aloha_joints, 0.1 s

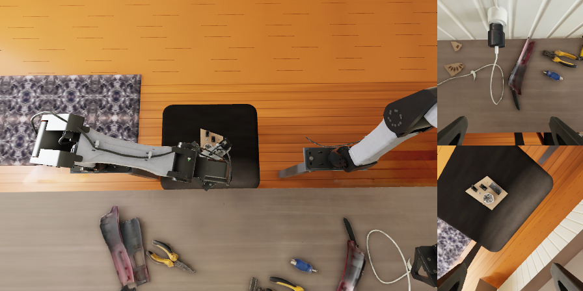R joints 82 104 69 -47 -8 -46, 23 -46 40, -13 16 -98, 79 62 0, 92. L joints 12 76 99 -84 7 12, 276 442 305, 48 -1 -88, -2 -100 0, 92. Camera 111 -2 841, -19 0 -98, 1 100 0
[0.215, 1.334, 1.727, -1.465, 0.120, 0.202, 1.00, 1.423, 1.811, 1.206, -0.816, -0.142, -0.805, 1.00]

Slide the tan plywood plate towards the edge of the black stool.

[0.215, 1.334, 1.727, -1.465, 0.120, 0.202, 1.00, 1.459, 1.847, 1.205, -0.797, -0.143, -0.831, 1.00]
